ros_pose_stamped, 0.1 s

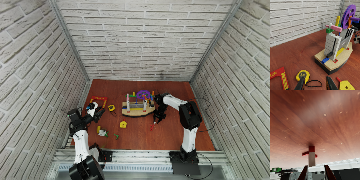R 245 -130 47, -45 25 -86, -53 -85 3, 26. L 267 286 209, 75 -63 -22, -64 -77 1, 34. Camera -107 56 915, 62 -1 -79, 1 -100 2
right_pose: {position: {x: 0.2451, y: -0.1301, z: 0.0467}, orientation: {x: -0.925, y: 0.272, z: 0.258, w: 0.058}}
right_gripper: {position: 0.0264}
left_pose: {position: {x: 0.2672, y: 0.2862, z: 0.2094}, orientation: {x: 0.734, y: -0.265, z: 0.587, w: 0.216}}
left_gripper: {position: 0.0336}

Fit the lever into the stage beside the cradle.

right_pose: {position: {x: 0.2470, y: -0.1242, z: 0.0396}, orientation: {x: -0.926, y: 0.274, z: 0.251, w: 0.070}}
right_gripper: {position: 0.0261}
left_pose: {position: {x: 0.2673, y: 0.2862, z: 0.2097}, orientation: {x: 0.734, y: -0.265, z: 0.587, w: 0.215}}
left_gripper: {position: 0.0331}
